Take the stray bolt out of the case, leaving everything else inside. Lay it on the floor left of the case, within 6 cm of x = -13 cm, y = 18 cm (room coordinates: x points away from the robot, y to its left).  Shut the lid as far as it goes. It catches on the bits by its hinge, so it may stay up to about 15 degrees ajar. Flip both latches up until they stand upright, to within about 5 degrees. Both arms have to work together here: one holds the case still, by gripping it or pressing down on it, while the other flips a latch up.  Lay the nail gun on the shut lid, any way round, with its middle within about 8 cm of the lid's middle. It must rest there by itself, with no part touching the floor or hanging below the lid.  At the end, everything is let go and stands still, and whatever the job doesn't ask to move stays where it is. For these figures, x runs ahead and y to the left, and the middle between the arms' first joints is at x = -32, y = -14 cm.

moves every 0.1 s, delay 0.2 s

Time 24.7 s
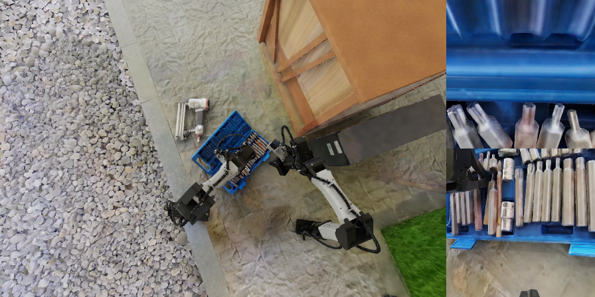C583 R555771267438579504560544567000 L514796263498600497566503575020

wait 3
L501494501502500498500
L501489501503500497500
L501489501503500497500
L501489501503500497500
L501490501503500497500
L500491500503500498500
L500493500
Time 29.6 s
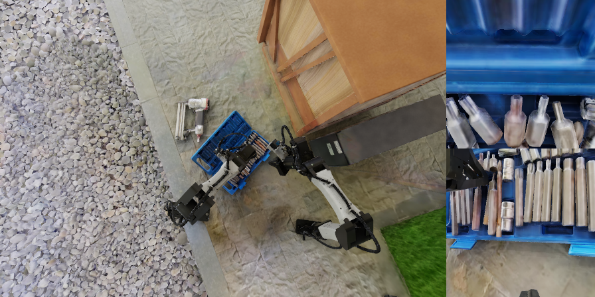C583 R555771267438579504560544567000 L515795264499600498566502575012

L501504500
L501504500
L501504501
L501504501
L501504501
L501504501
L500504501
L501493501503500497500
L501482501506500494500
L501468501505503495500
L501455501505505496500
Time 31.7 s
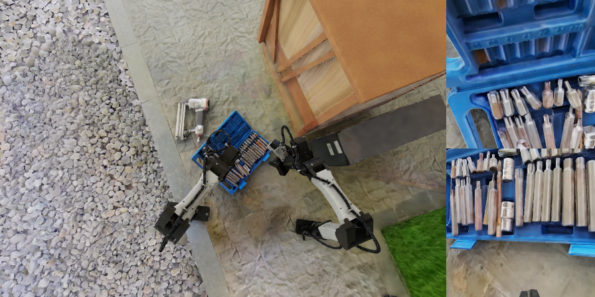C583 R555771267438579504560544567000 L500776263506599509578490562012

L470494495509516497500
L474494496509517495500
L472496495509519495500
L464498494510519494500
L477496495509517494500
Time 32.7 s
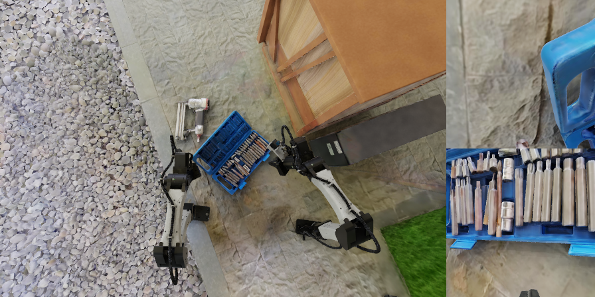C583 R555771267438579504560544567000 L468777259512598519589481541012

L496523502513519494500
L500527507514516495500
L506519511513514496500
L505515515514511497500
L504513517514509497500
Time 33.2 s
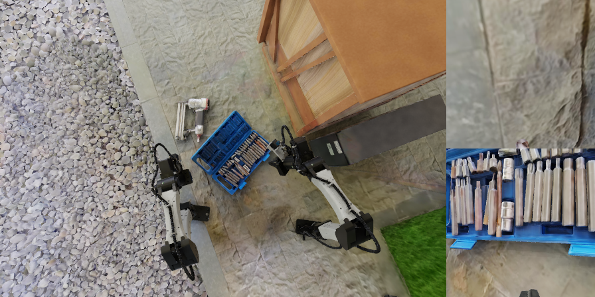C583 R555771267438579504560544567000 L461788253521596518593475525012

L504515514512508497500
L505513513511507497500
L504507514511505497500
L504504514511504497500
L504503513510503497500
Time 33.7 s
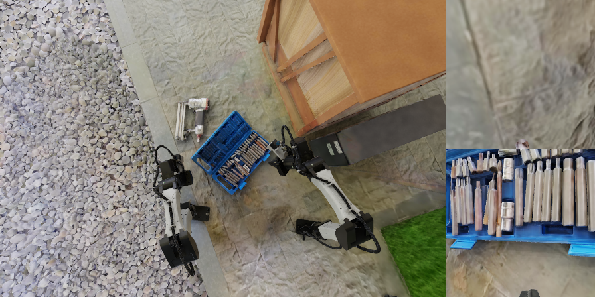C583 R555771267438579504560544567000 L461795254523595520595473518012

L505504511509503497500
L505505510509503497500
L505506510508503497500
L505503510508503497500
L505500510508502497500
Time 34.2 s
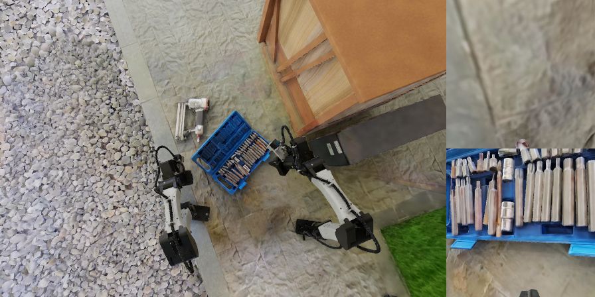C583 R555771267438579504560544567000 L461798255524595522595473516012

L505497510509502497500
L505497510509502497500
L505497510508502497500
L505497510508502497500
L505497510508502497500
L504497509508502497500
L504497509508502497500
L504497509508502497500
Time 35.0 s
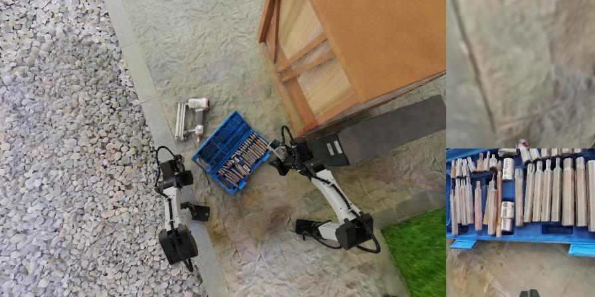C583 R555771267438579504560544567000 L461800255524594522595472515012

L504497509508503498500
L504497509508503498500
L504497509507502498500
L504497509507502498523
L504497509507502498523
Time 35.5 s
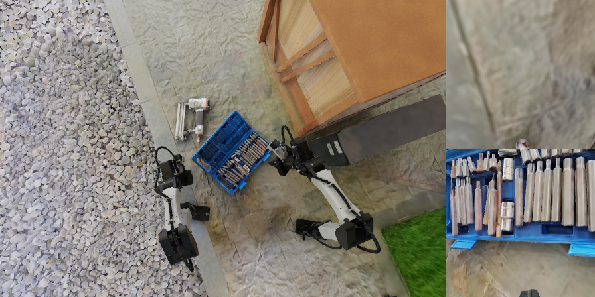C583 R555771267438579504560544567000 L461800255525594523595471515012

L504496508507502498514
L503497506505502499500
L502497503503501499500
L501497502
L501484501501502500500
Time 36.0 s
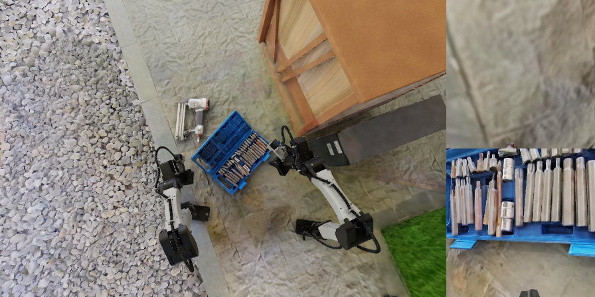C583 R555771267438579504560544567000 L461800257526593527594470512035

L500471500502504500500
L500458501502505500508
L501451500500506499508
L503457494497506498500
L508461494496507497505
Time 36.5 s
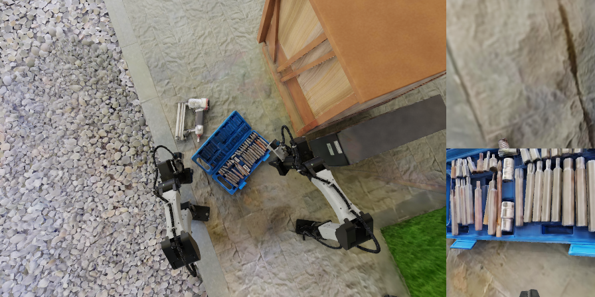C583 R555771267438579504560544567000 L461791260527590533595470506040

L512463497496509497505
L516466504498515498513
L518472509500520498511
L522481512500524497517
L523485515502526497511
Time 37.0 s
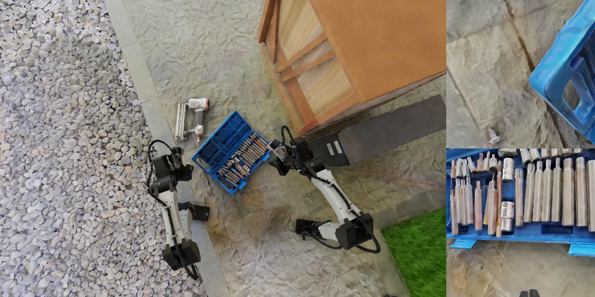C583 R555771267438579504560544567000 L463775264530589534595470493054

L525485521504527498516
L526485524505527498511
L525488525506527498516
L523490525506527498511
L521498522506523499511
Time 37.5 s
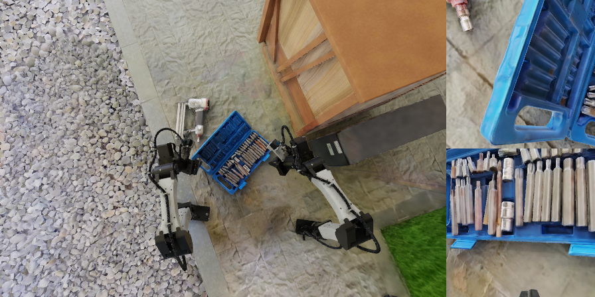C583 R555771267438579504560544567000 L470771272541587528589469465078

L519504519505520499506
L516517513503513499500
L513527512503508499500
L511533509502504499500
L510538503
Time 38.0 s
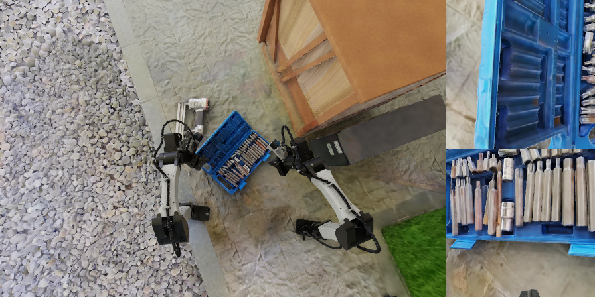C583 R555771267438579504560544567000 L477773279549584521575471440094

L511527502
L514516500
L518502496
L521493490
L520477487498498499500
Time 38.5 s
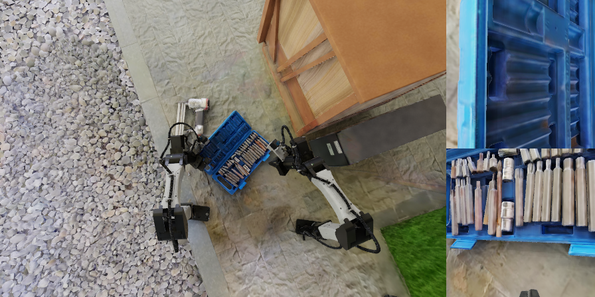C583 R555771267438579504560544567000 L481783279551584520572472437094

L521465484497498497500
L519470484495499496500
L522468479493499496500
L525467475492499495500
L527465472492500495500
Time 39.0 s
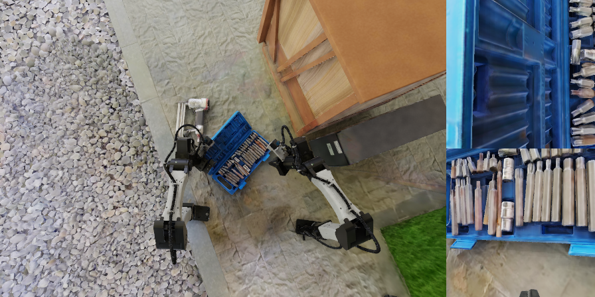C583 R555771267438579504560544567000 L486776277550583524573474437094

L531468467491500495500
L532473465490499495500
L531477465490498496500
L531483463490497496500
L531489463489496497500
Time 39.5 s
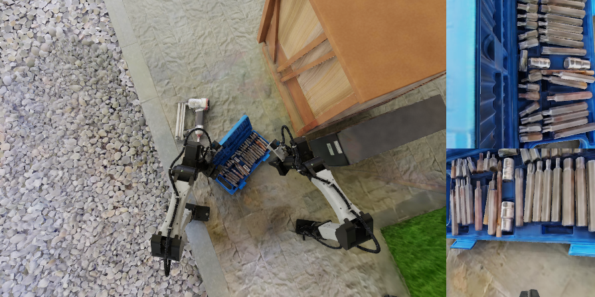C583 R555771267438579504560544567000 L497765269554581522570470435094

L528494465490496498500
L526505466490495499500
L524513468490493499500
L522516473492493500500
L519521478492492500500
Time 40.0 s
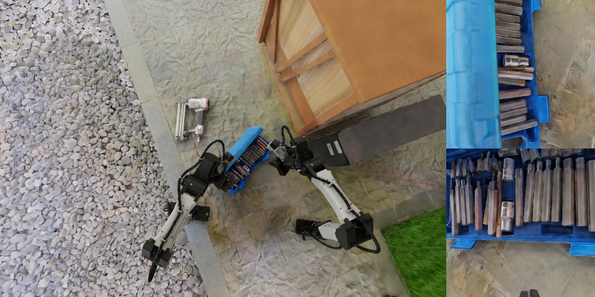C583 R555771267438579504560544567000 L511761255560579514565463434094

L518523484494491500500
L512524491496491500492
L508522498498492500492
L501519507499492499474
L497518511500493499478
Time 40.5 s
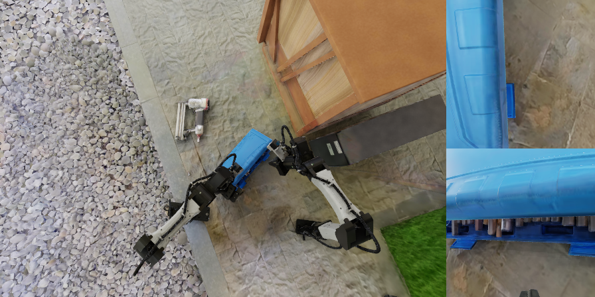C583 R555771267438579504560544567000 L518770244561579507565456438089

R509510501500503494500 L494518513501494499467
R517520503501505488500 L493518514500496498478
R524533504502508482500 L494519513500497498474
R527542505501510478500 L495520511501499498485
R520533505502508482500 L498515508501500499492
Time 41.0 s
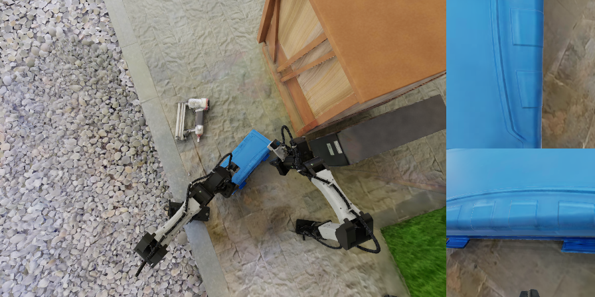C583 R557773268442582506563540566000 L516778245561579509568453443041

R513531509503507487500 L497515508501500500485
R509530510503505491500 L495518509501500502486
R508532510502504492500 L495520508501500502492
R505525509502503494500 L496517506
R502520508503502496500 L494518506501499504485
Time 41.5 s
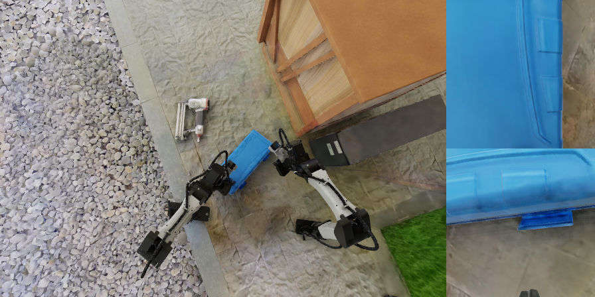C583 R563784268458590509574528561000 L515782247564576509566451443015

R500517508503502498500 L493520506500498505486
R499518507502502498500 L493520504499498505500
R499519506 L492520503499498506500
R499517505 L491521504499497506500
R499516504 L490522504499497507500
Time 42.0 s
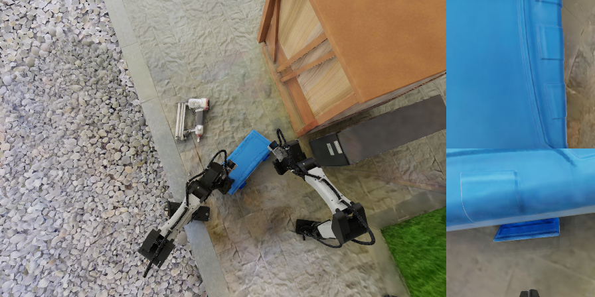C583 R563790270461591510575526560000 L515783249567574509563450441000

R499516504 L490522504499497507500
R500516504 L489522504498497507500
R501513504 L489522503498497508500
R501510503 L489521503498496508500
R501507503 L488521503499496509500
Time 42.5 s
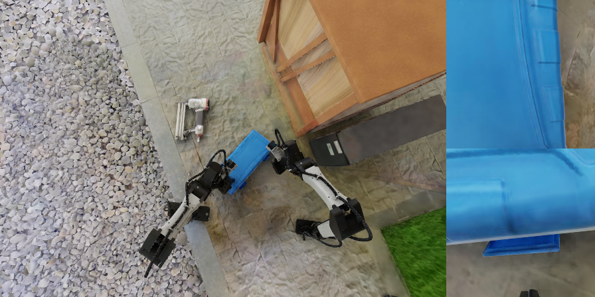C583 R563793270461591510576526560000 L516783249569572509561449440000

R502507502 L488521502498496509500
R502508501 L488522502498496509500
R502508501 L488522502498496509500
R502507501 L488521502498496509500
R501504501 L488521502498496510500
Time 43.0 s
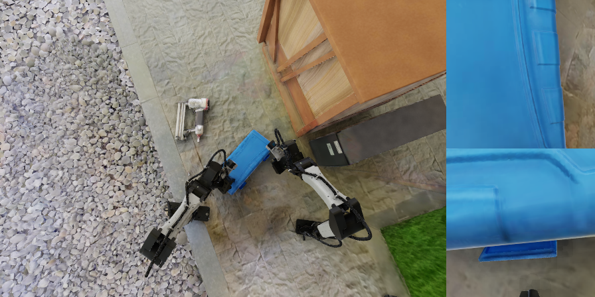C583 R562794271461591511576525560000 L516783249570571509560448439000

L488521502498495510500
L488521502498495510500
L488521502498495510500
L487522502497495510500
L487522502497495510500
